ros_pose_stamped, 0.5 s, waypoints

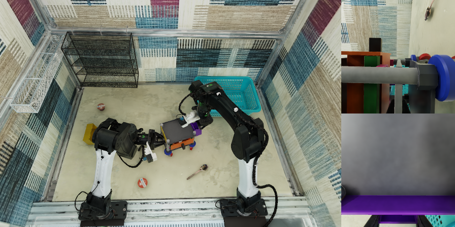R 356 -131 137, -2 3 -100, 95 31 -1, 42. L 300 28 78, -8 -100 0, -1 0 -100, 6. Camera -168 33 982, 57 -3 -82, -2 -100 1
right_pose: {position: {x: 0.3555, y: -0.1314, z: 0.1374}, orientation: {x: -0.587, y: -0.809, z: -0.007, w: 0.017}}
right_gripper: {position: 0.0416}
left_pose: {position: {x: 0.2996, y: 0.0284, z: 0.0778}, orientation: {x: -0.024, y: -0.708, z: 0.706, w: 0.031}}
left_gripper: {position: 0.0055}

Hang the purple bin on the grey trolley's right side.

right_pose: {position: {x: 0.3578, y: -0.1290, z: 0.1318}, orientation: {x: -0.579, y: -0.813, z: -0.038, w: 0.054}}
right_gripper: {position: 0.0310}
left_pose: {position: {x: 0.2996, y: 0.0284, z: 0.0778}, orientation: {x: -0.023, y: -0.708, z: 0.706, w: 0.031}}
left_gripper: {position: 0.0000}
